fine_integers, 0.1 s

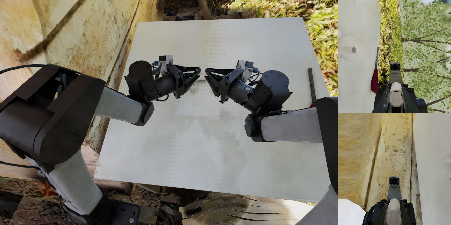R 430 -22 154, 58 82 -1, -2 0 -100, 19. L 429 14 154, 58 -82 -2, 3 -1 100, 19. Camera 58 3 553, 47 16 -87, 18 -98 -8
42954,-2196,15358,-15211,4943,-4671,1850,42935,1434,15369,15311,5030,4657,1852

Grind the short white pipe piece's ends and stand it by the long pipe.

42954,-2197,15357,-15211,4943,-4671,869,42936,1433,15369,15311,5030,4657,1036
